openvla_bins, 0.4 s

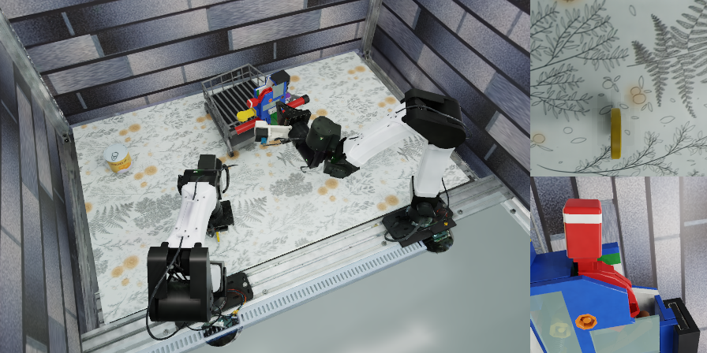R 40 -190 1021, -46 -77 44, 17 -56 -81, 0. L -128 138 995, 1 51 86, 98 -19 10, 23. Camera 955, 0 -59 -81

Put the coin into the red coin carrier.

128 128 128 128 128 128 0 129 135 139 128 130 127 64
